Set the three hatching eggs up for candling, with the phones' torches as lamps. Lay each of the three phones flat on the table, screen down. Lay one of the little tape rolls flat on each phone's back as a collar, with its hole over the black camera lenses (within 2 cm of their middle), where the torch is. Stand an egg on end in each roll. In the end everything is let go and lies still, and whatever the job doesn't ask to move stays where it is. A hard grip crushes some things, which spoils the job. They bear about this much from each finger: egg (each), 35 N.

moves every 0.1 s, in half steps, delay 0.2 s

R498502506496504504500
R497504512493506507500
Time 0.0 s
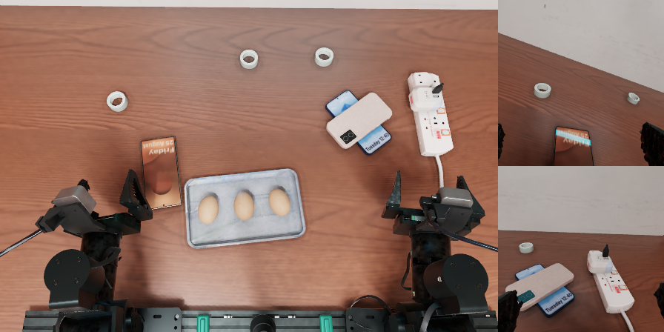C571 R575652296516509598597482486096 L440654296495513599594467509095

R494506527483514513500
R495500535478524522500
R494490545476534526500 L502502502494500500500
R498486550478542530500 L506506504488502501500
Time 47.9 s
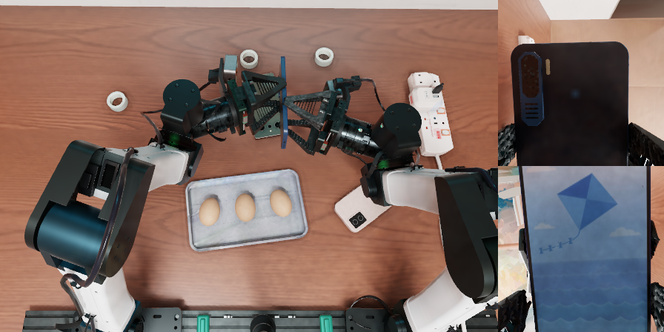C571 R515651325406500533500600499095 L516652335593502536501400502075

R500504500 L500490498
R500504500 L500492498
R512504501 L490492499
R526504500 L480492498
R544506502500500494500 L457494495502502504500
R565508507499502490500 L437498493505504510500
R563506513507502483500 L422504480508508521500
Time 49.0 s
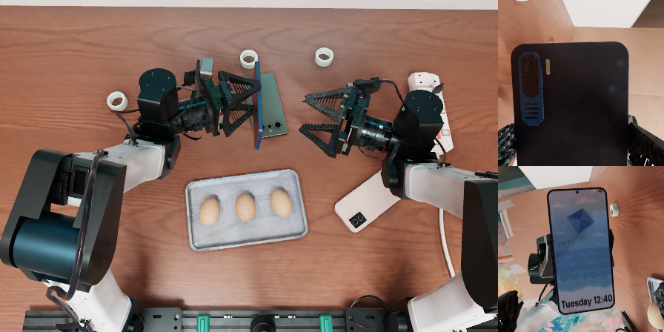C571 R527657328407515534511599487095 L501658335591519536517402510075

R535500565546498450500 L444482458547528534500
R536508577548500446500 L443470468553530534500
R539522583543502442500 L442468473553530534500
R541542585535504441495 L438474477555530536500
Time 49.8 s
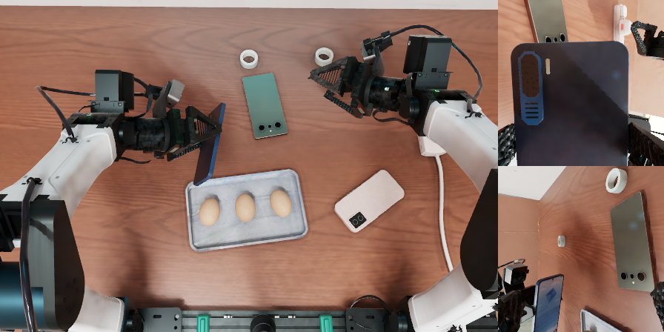C571 R536660347423548541556582510087 L480667319581555520557418493075

R531556580517504438490 L428502478540526547500
R530558578515504441490 L428508476536524547500
R530560578515506441494 L427512472532524548500
R532560576513508439500 L427520464526522546500
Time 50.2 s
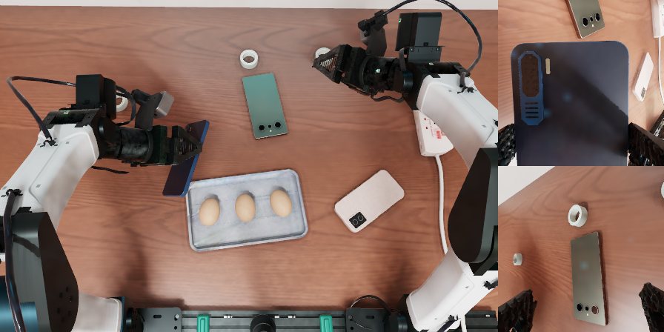C571 R539665360440563548577562516071 L468671314568571520573437474075

R530562574511508439500 L426534452518520547500
R532562574511508439500 L427542446514520547500
R534562573509508439500 L429544444512518547500
R534564568509510441500 L429546446512518547500
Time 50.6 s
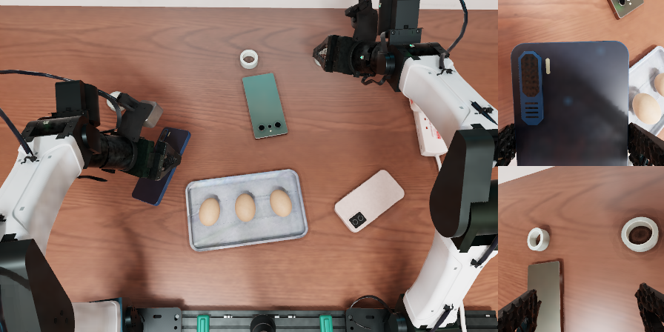C571 R542671372460572556591537518069 L457674310550583524583462460075

R533564564509510443500 L430548450514518547500
R528556548506508453500 L434554453512516543500
R523544536503506464500 L442556455507512536500
R520532524502506474500 L457550461502510526500
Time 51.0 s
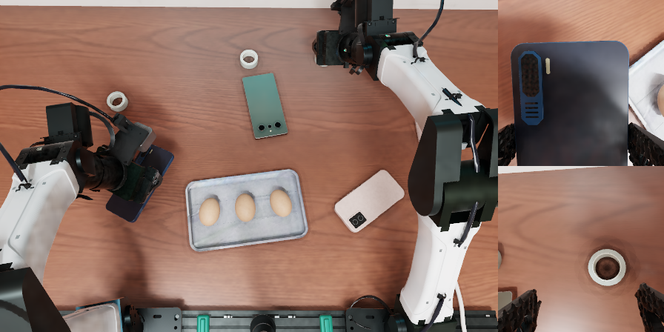C571 R544678381480577561598511517069 L446682304530591528586487451075

R513524515501504482500 L471546466499506516500
R509524507499504488500 L484542475501504510500
R504526504497502492500 L490540475
R502526504498502494500 L494538474
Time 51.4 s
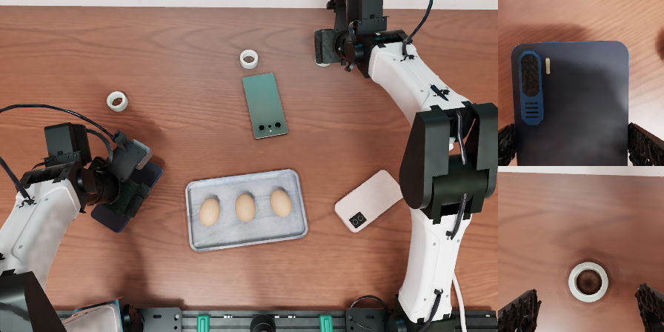C571 R546679383488577563599502516069 L440688301520593530585500447075

R502526504 L496536474494500498500
R500522502 L500534476494500498500
R500512502 L502534476492500497500
L504534476492500497500
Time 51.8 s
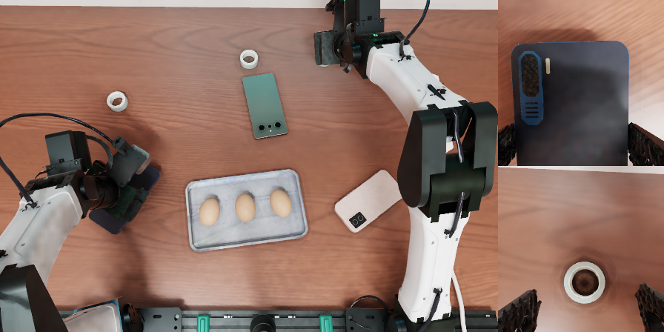C571 R547682384490578562599500515069 L438692301518593531584502446075

R500496502 L504534478494500496500
R500498502 L506530475494498495500
R500500500 L506524475494498495500
L506520477494498495500
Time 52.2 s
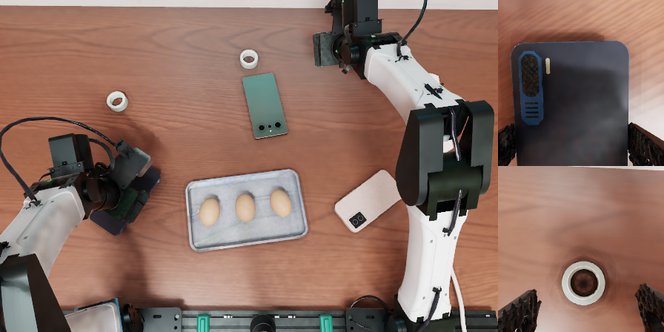C571 R547682384491578562599499515069 L438694301517593531584503445075

L506518479494498495500
L506518479494498495500
L506516477494498495500
L505512482494498495500
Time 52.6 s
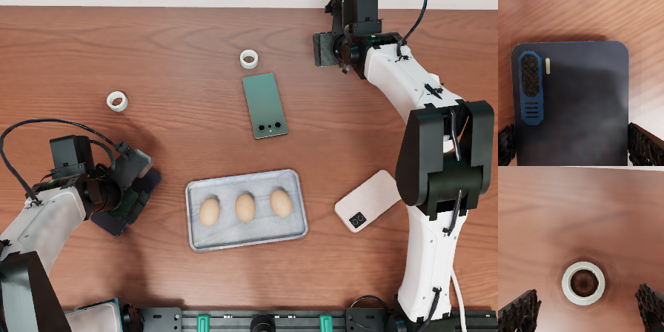C571 R547682384491578562599499515069 L438695300517594531584502446075

L505506492
L506504496
L506502496
L506500498
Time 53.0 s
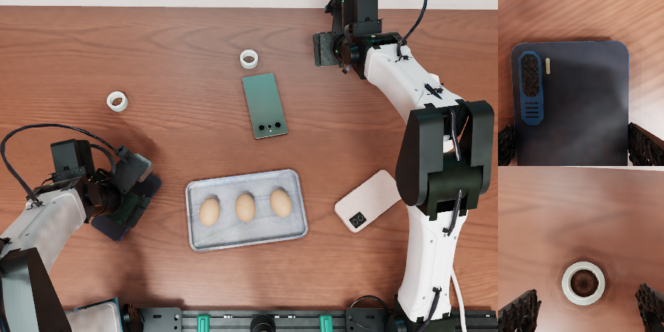C571 R547682384491578562599499515069 L438697298518594529584500446075

L504500498
hold
hold
hold
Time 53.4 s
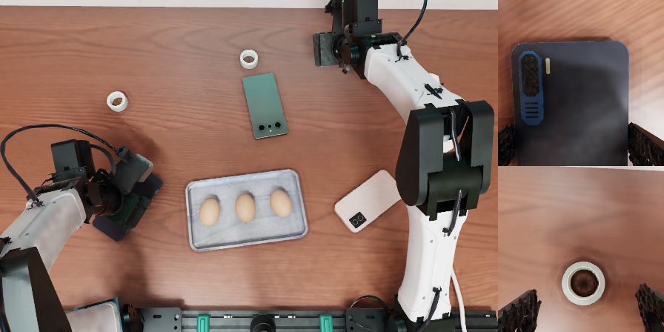C571 R547682384491578562599499515069 L439697298519594529584499446075

hold
R498510504
R497518508
R497536512
R495548512
R497546510
R496540506
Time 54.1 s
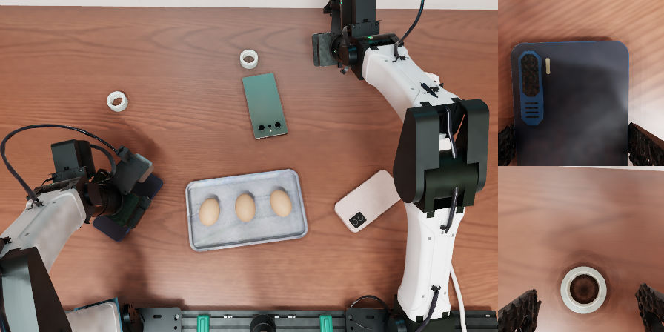C571 R546686386491577563599499515069 L439697298519594528584499446075

R496528506
R496522506
R496520504
R496522502
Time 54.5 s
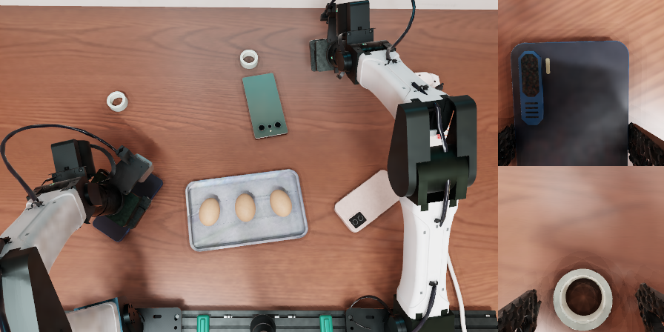C571 R546692387491578562599499515069 L439697298519594528584499446075

R496516502
R496516502
R496516502
R496516502
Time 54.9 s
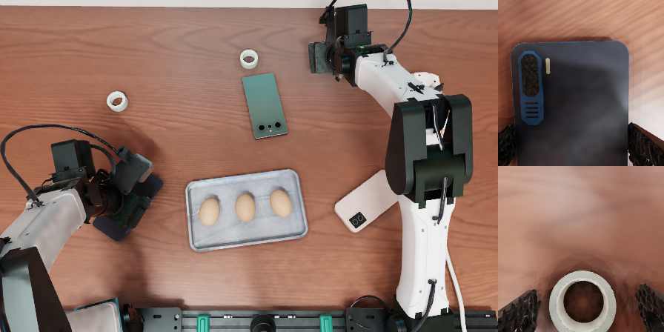C571 R546695387491578562599499515069 L439697298519594528584499446075

R496512500
R498506500
hold
hold
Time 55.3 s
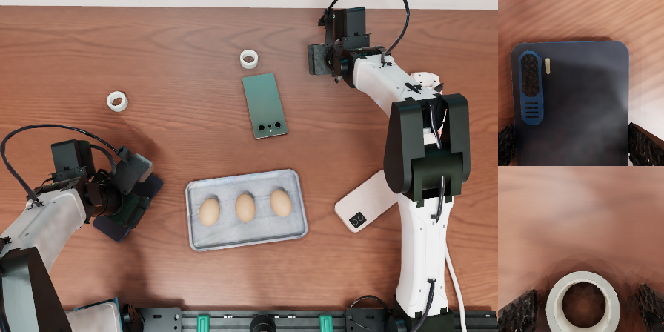C571 R546696387491578562599499515069 L439697298519594528584499446075

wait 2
R498502500498500500495 L500500500500500502521
R498502500498500500495 L500500500500500502521
R500500498498500500490 L498500500502500502512
R500502496498500500490
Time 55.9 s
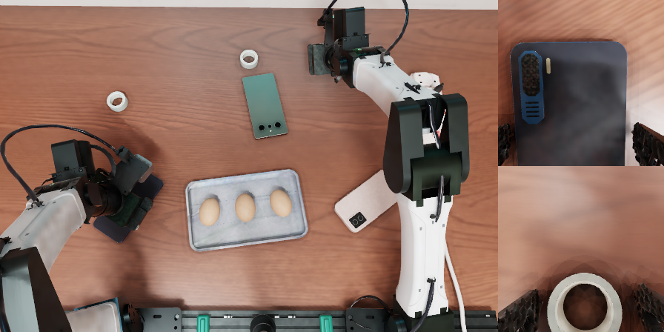C571 R546696388491577563599499515064 L439697298519594528584499446095

R502502496498500500490
R502502496498500500490
R502502496498500500490
R500502498500500500490
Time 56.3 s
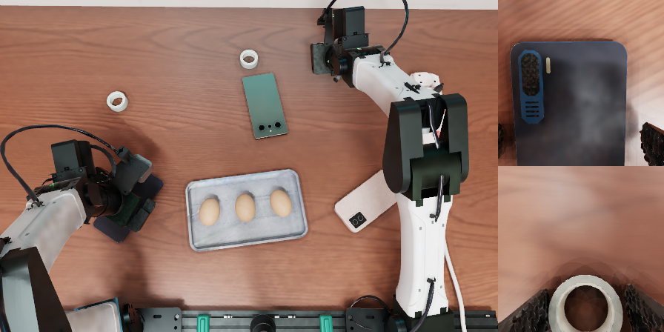C571 R546696388491578562599499515048 L439697298519594528584499446095

R500500498500500500490
R500500498500500500490
R500500498500500500495
R500500498500500500495
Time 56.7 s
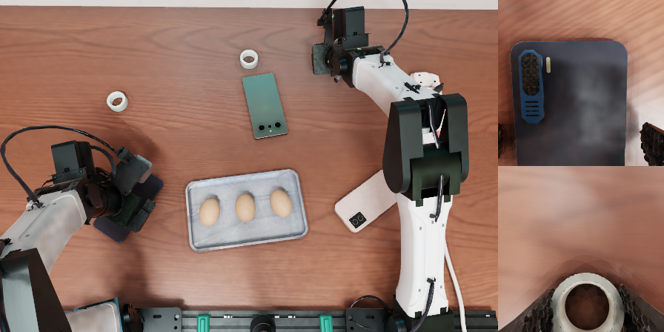C571 R546696388491578562599499515043 L439697298519594529584499447095

R500490502502500502495
R500478504504500502505
R499450508510500501500
R499424512514500503500
R495396506518498503500 L500488506504502500500
R490368501520496504500 L499478512508502501500
R490378501520496502500 L499480512508502501500
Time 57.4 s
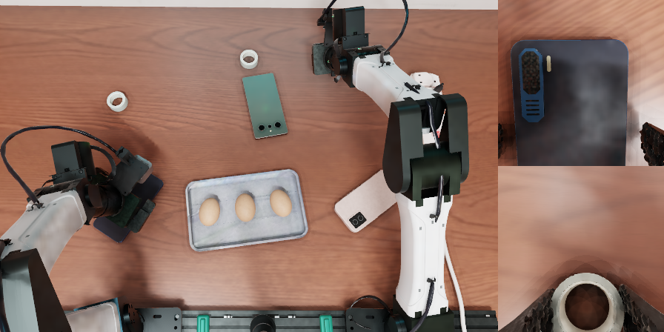C571 R546695388491578562599499515043 L439697298519594529585500447095

R480394478516494503500 L497464518514500503500
R472422448508490501500 L496450522520500504500
R471438444504488500500 L496448524522500504500
R467440440506486502500 L496450526520498502500
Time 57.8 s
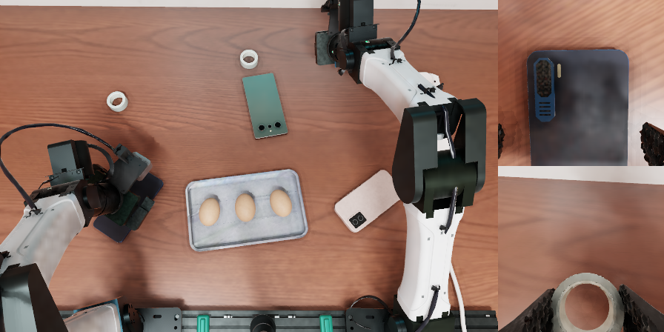C571 R544683384489574566599499517043 L438692300517592537584506447095

R467442434506486502500 L494454529516494501500
R466448423504486500500 L493448535518490501500
R472450448506488502500 L493456533514490501500
R472454448506488502500 L488456549514484497500
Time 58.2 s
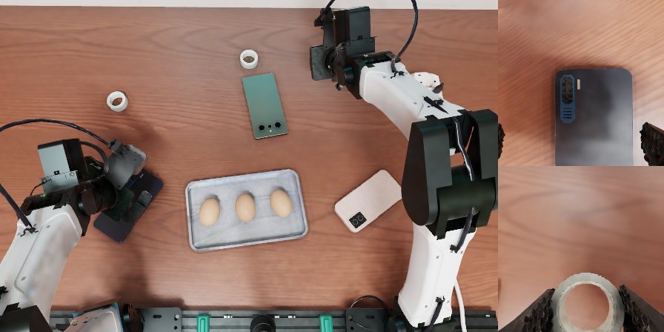C571 R539680372486576563597499523043 L437686303514588545585513448095

R473460440506488502500 L481456568514478495500
R468464422504486500500 L479454582515474493500
R472460446506488502500 L485468561509478493500
R472460448506488502500 L487478561507476491500
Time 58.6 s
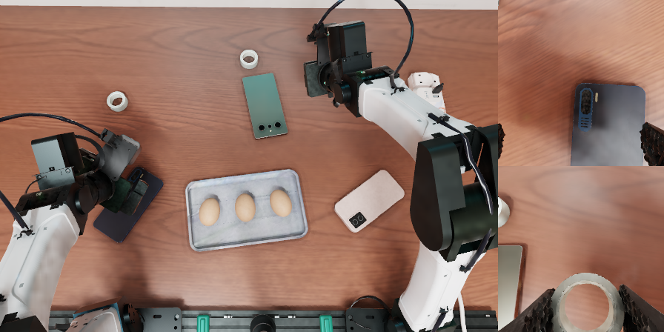C571 R535680362483577561596499528043 L435681310511585552589515457095

R473468440506488502500 L484480572507472491500
R468472422504486500500 L479478586507468489500
R473470444504488502500 L483480568505474492500
R474470448506488502500 L483484568507474491495
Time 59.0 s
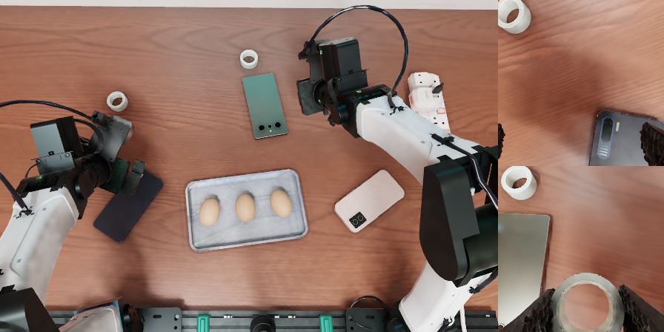C571 R530679351479578559594499534043 L433680318507583555594513468095

R475474440504488502500 L482486574507472491495
R468480422502486500500 L479488586509468489490
R474476446504490502500 L483488568507474491490
R474480450504490502500 L482490572507470491490
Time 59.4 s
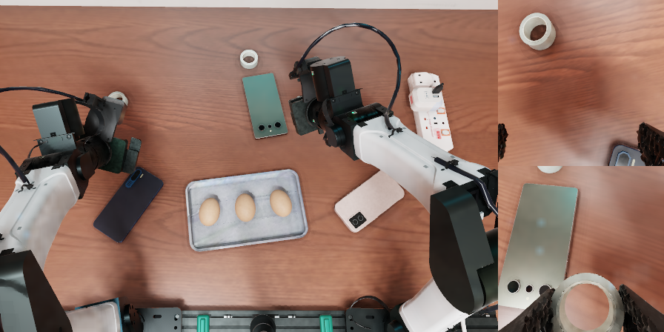C571 R525679340476579556592500540043 L430679327503581558597511480087

R476488448504492502500 L481492582507468489490
R471492444502490502500 L479492588509466489490
R473490466504494504500 L480496578507468489494
R483488489506498504500 L483498566507472491500
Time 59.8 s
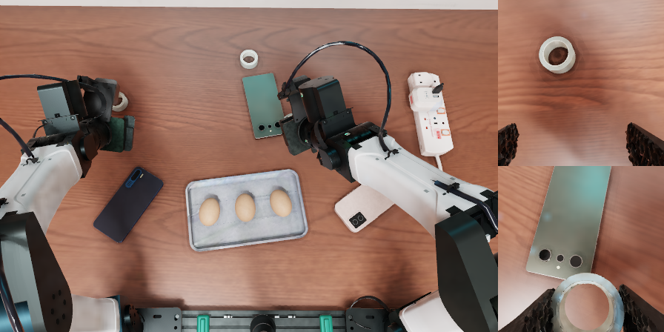C571 R520680331472580553588500547043 L428680337499580560600507494071

R488490501506502504500 L485498559507476493500
R492494501 L488498553505480494500
R494498500 L490496547506482496500
R496502500502502502500 L491494543506486496500
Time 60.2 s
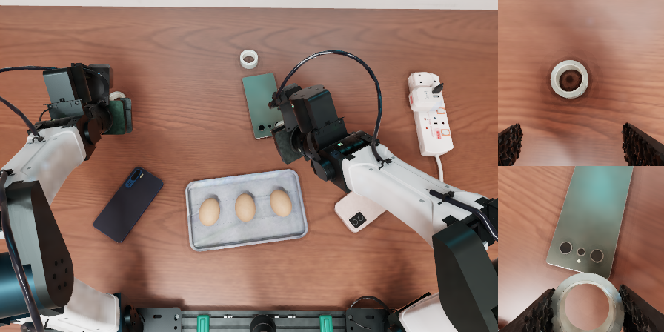C571 R517679330470579554587500549043 L426681343494579561600503506069

R498504504 L493496539506488498500
R498508506 L493496539506488498500
R497512508 L493498539504488498500
R495508512 L493500541504490498500
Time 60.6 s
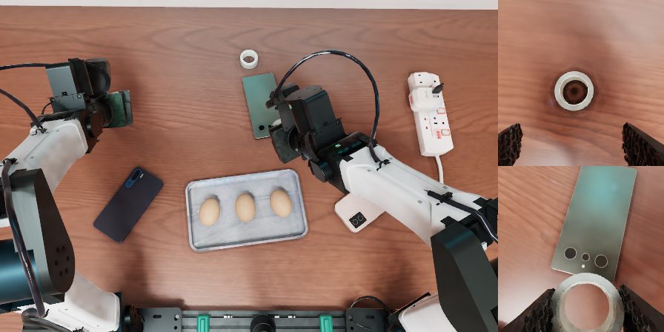C571 R516679330469578554587500549043 L425682347492578562599502511069

R495500512 L495498537504492498500
R495492514504502502500 L496496528504494498500
R493486515506502504500 L498494524504496500500
R495486514506502504500 L498492524
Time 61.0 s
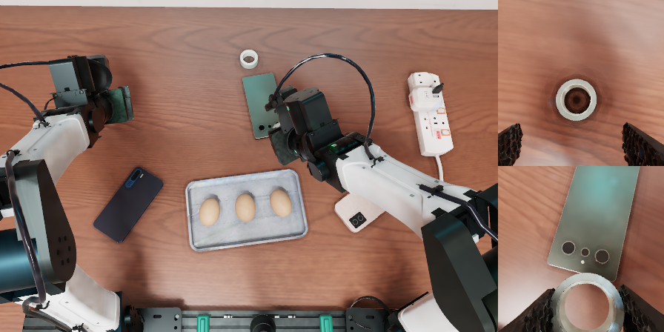C571 R516682330470580553587500549043 L424683348490578561599501515069

R495488512504502502500 L498492524
R497490510 L498492524
R497490510 L499494518
R498492506 L499498510
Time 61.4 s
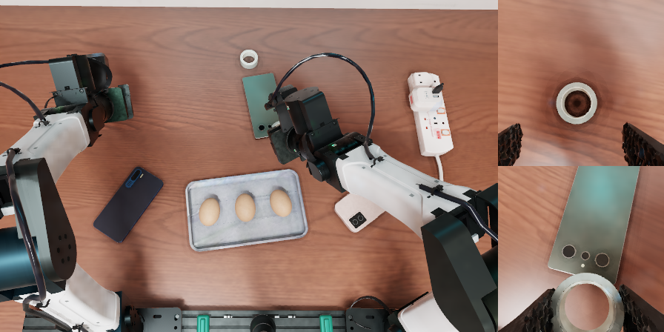C571 R516682331470579554587500549043 L424682350490578562599501515069

R500496504 L500500506
hold
hold
hold
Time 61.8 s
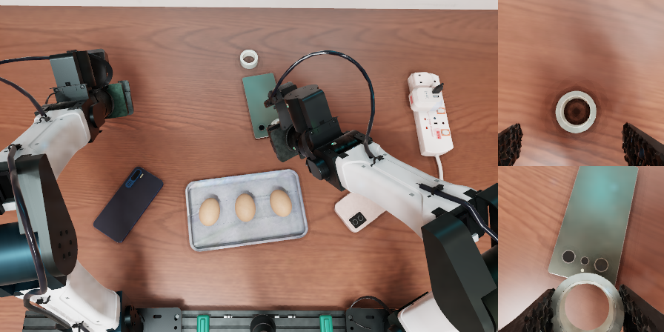C571 R515681331470578555587500549043 L424682352490577563599500516069

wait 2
R493506513 L498510506
R486512525 L499520512
R481526536 L497536518
R481532536 L497542516
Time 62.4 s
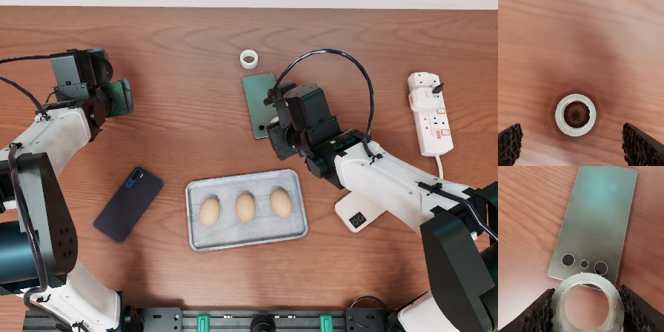C571 R514681334470578555587500548043 L424683353489577563599500516069

R482532532 L499540514
R489520519 L501526508
R495518512 L500520506
R497518508 L498518506
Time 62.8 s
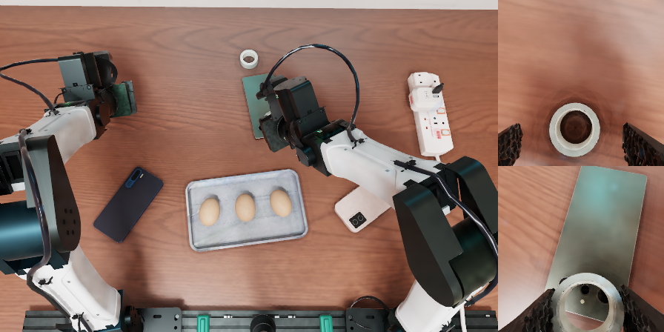C571 R512687339470579554587500548043 L424689355490577562599501516069

R496522506 L498522504
R498524502 L498524502
R498520502 L500522500
R500514502 L500516500
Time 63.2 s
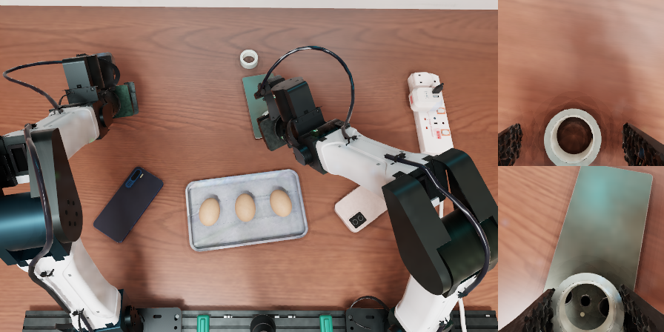C571 R511689340470578555587500548043 L423692357490577563599501516069

R500516500 L500514498
R500518500 L500516498
R502520498 L500516498
R504516496 L500516496
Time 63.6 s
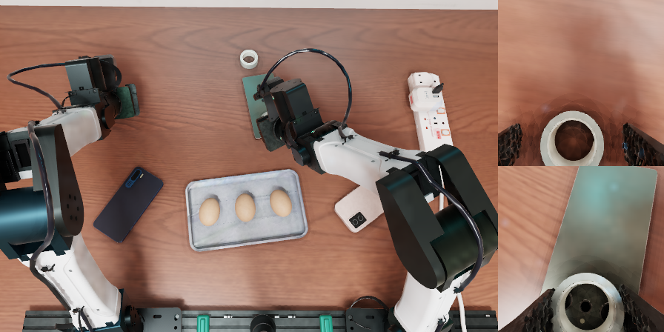C571 R510691341470578555587500548043 L423694357489576564599501516069

R504512494 L500512494
R504510494 L500506496
R504510494 L502506496
R504510494 L502504496
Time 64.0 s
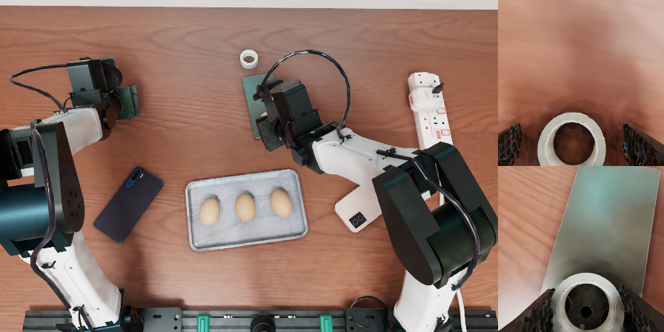C571 R510692341469577555587500548043 L423695357489577563599501516069

R504510494 L500506496
R504510494 L500506496
R503510492 L500506496
R504508494 L500504496
R504508494 L500504496
R504504496 L500502496
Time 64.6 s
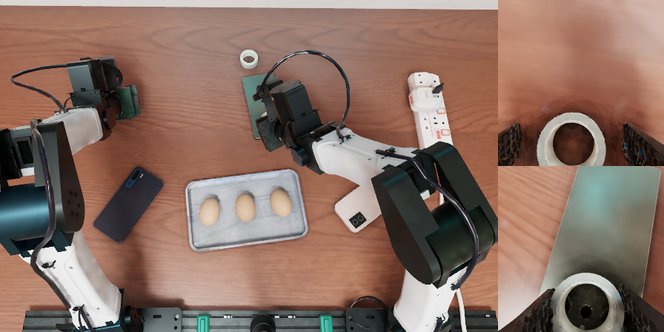C571 R510693341470578555587500548043 L423696357490577563599501516069

R502504496 L500504496
L500504496
L500502496
L500504496
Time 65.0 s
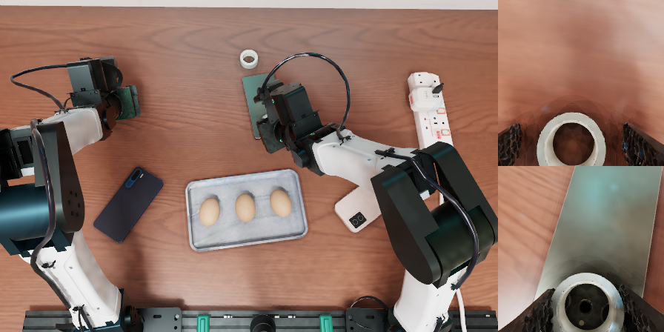C571 R511693340470578555587500548043 L423696357490577563599501516069

R500498500502502500529 L500502496500500498495
R500498500502502500529 L500502496500500498495
R500498500500502500515 L502504496500500498490
L504504496500500498490
L502504494498500498490
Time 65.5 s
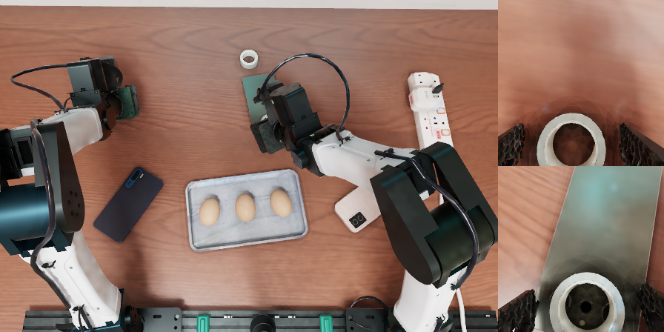C571 R511693340470578555588500548072 L423695358489577563599500516061

L502504494498500500490
L502502496498500500490
L502502496498500500490
L500500498500500500490
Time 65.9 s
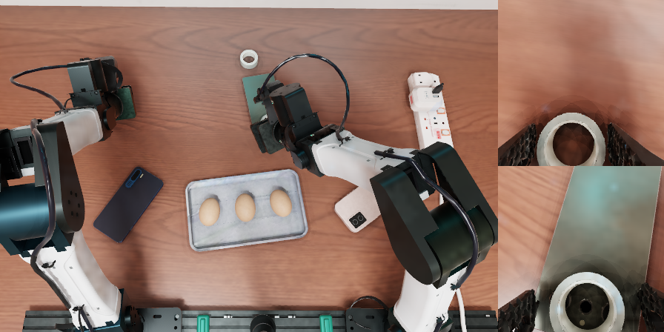C571 R511693340470578555588500548072 L423696357489577563599500516045

L500500498500500500490
L500500498500500500495
R498496502 L500500498500500500495
R498496502 L500490500502500500495
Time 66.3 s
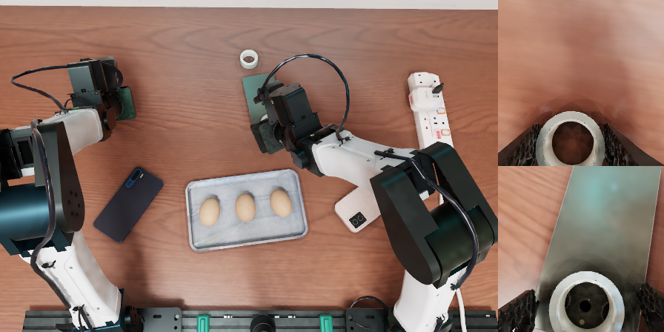C571 R511694340470578555588500548072 L423696357489577563599500516043

R498496502 L500478504504500500505
R498496502 L501452508510500501500
R498496504 L499424514516500503500
R496482506504498502500 L502398504520502504500
R495470508506498504500 L504378496522502504500
R493444513513498507500 L511394467516504503500
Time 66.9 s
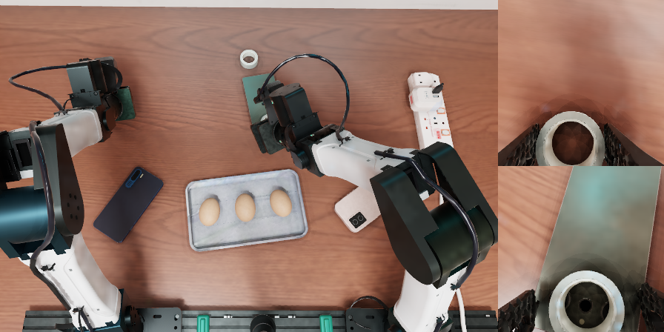C571 R511694340471578555588500548072 L423692357489575565599500516043

R491420517517498511500 L516418447512504501500
R489406519521498510500 L519444440506506502500
R488410529517500511500 L521458436504506502500
R489420537513500507500 L525464434502508500500
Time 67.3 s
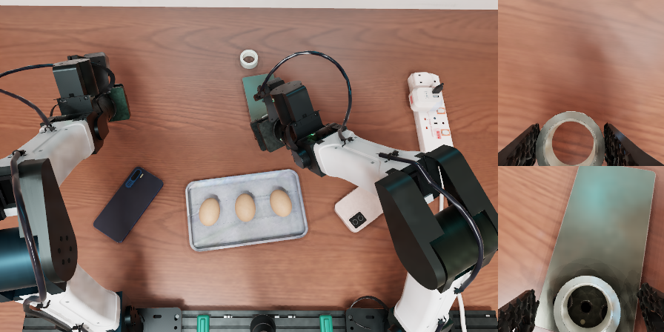C571 R510687341469575558588500548072 L425681348489572568599500516043

R488422545513500507500 L528466427502508500500
R489434535513500507500 L523468456506508502500
R488452551506502504500 L525470456506508502500
R489468567500502500500 L526478446502508502500
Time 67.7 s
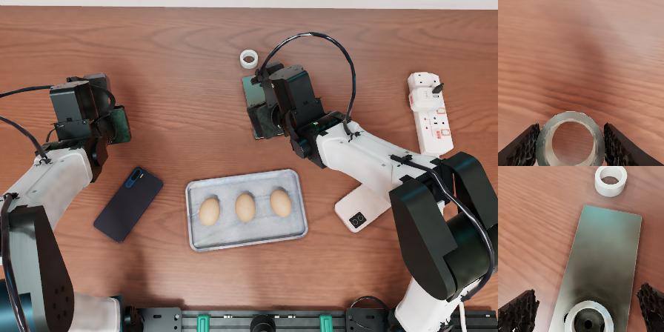C571 R507678346467571562588500548072 L428679335490574567599500515043

R485474591500504500500 L528480429502510500500
R498498568 L520476454504508502500
R499516564494504498500 L521478456504508502500
R496522573494504496500 L524486448502510502500
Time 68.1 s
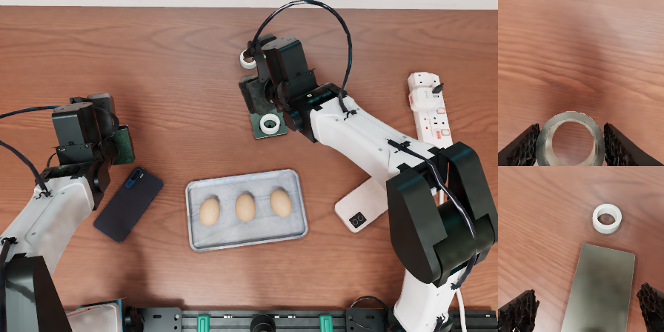C571 R504673357468571562589500546072 L431679324491575565599500514043

R491522589494504498500 L527488434502510500500
R498520570496504498500 L522484452504508502500
R501522562496502498500 L521488460504508502500
R501520556496502498500 L519494464504508500500
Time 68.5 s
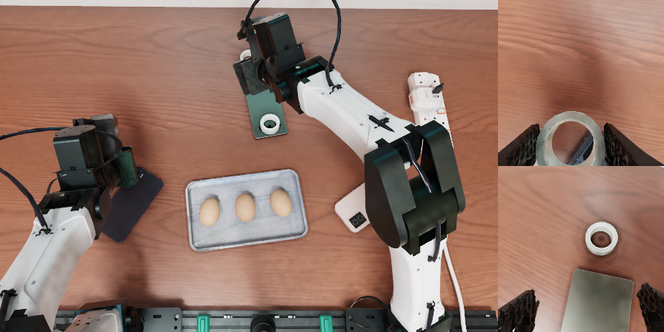C571 R502676368471575560590500544072 L434679314492577564599500512043

R501520556 L517498463502506500500
R504524546496502498500 L516494471502506500500
R505524538 L514492477504506500500
R505520532 L511492485504504502500
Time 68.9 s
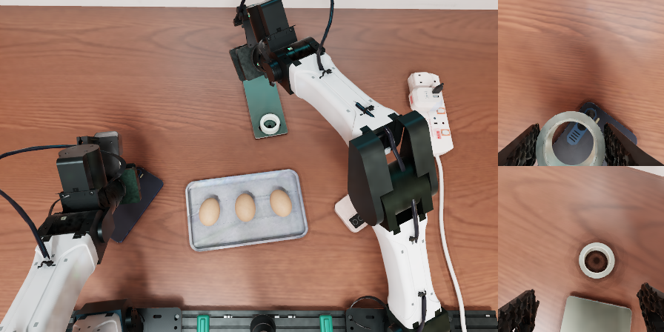C571 R500677375472576558590500543072 L436680307494577563600500510043

R508518527 L511494489504504502500
R510520523498502498500 L509496489
R510524523 L505496488502504500500
R510526523 L505496490
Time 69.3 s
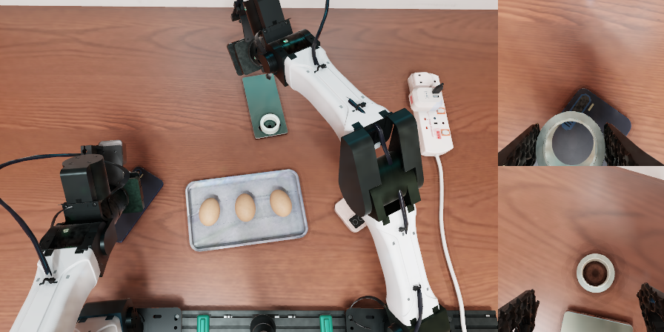C571 R499678378472577558590500543072 L438681303495577563600500508043

R512526521496502498500 L505494492
R513522517 L504494496
R515516515 L504492500
R515514511 L502490504
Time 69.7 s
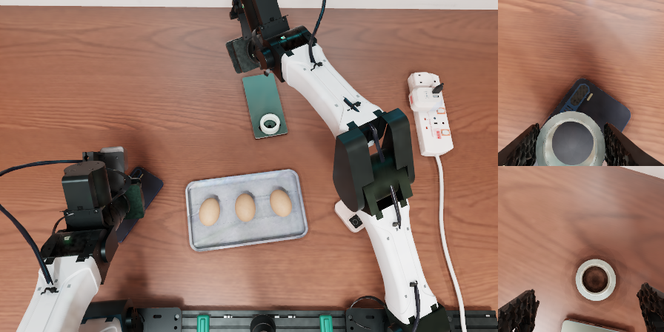C571 R498680380473578557590500543072 L438682301495578563600500508043

R515514511 L502488504
R515514509 L502488504
R515514509 L502488504
R513514507 L502490504
